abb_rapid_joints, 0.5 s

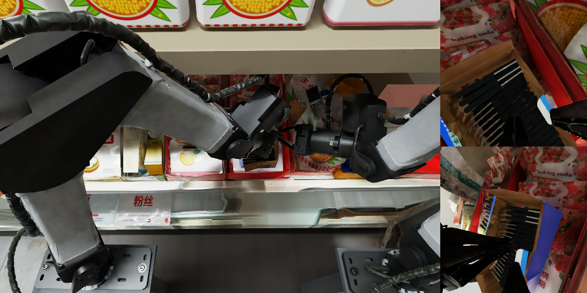R joints 16 103 19 51 -39 23, 292 -85 94, 45 79 -43, 46 -61 -64, 0. L joints -53 108 52 5 -17 -19, 301 -39 85, 59 -30 -75, -47 -88 -1, 5. Camera -58 46 595, 53 1 -85, 1 -100 -1
T_ROB_R: MoveAbsJ [16.0,103.2,18.8,50.9,-39.0,22.5], vmax, fine, tool0;
T_ROB_R: g_MoveTo 0.0;
T_ROB_L: MoveAbsJ [-53.2,107.8,51.8,5.0,-16.9,-18.7], vmax, fine, tool0;
T_ROB_L: g_MoveTo 4.6;

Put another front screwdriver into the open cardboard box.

T_ROB_R: MoveAbsJ [16.3,102.3,19.1,48.3,-38.2,22.7], vmax, fine, tool0;
T_ROB_L: MoveAbsJ [-53.1,107.3,51.4,5.4,-16.3,-18.2], vmax, fine, tool0;
T_ROB_L: g_MoveTo 16.2;
